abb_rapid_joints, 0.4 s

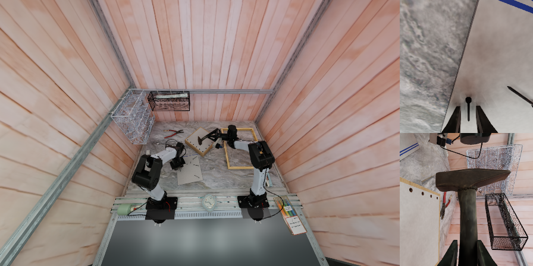R joints 15 117 69 35 -65 -97, 431 -23 173, 15 98 -10, 11 8 99, 21. L joints -18 95 53 -51 4 -46, 234 212 15, -8 -4 -100, 46 -89 0, 17. Camera -114 66 878, 63 -2 -77, -2 -100 1
T_ROB_R: MoveAbsJ [15.4,117.0,69.1,34.9,-64.8,-96.7], vmax, fine, tool0;
T_ROB_R: g_MoveTo 21.1;
T_ROB_L: MoveAbsJ [-18.4,94.9,52.7,-50.9,3.8,-46.3], vmax, fine, tool0;
T_ROB_L: g_MoveTo 16.9;

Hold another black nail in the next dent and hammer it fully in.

T_ROB_R: MoveAbsJ [15.4,117.3,69.1,34.5,-65.1,-96.9], vmax, fine, tool0;
T_ROB_R: g_MoveTo 0.0;
T_ROB_L: MoveAbsJ [-18.5,95.4,52.4,-50.5,3.8,-46.0], vmax, fine, tool0;
T_ROB_L: g_MoveTo 15.0;
